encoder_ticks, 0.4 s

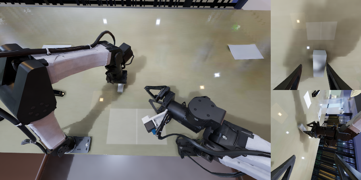R joints 53 47 20 8 3 -89, 195 -62 176, 60 73 -32, 20 25 95, 91. L joints -34 118 88 -60 -3 -33, 324 98 36, 4 4 -100, -2 -100 -4, 56. Camera 53 -5 549, 41 1 -91, 2 -100 0
2654,2587,2276,2142,2082,1035,91,1656,3395,3049,1370,2018,1673,56

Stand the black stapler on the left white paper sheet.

2654,2587,2276,2142,2082,1035,92,1667,3290,3048,1321,1959,1594,56
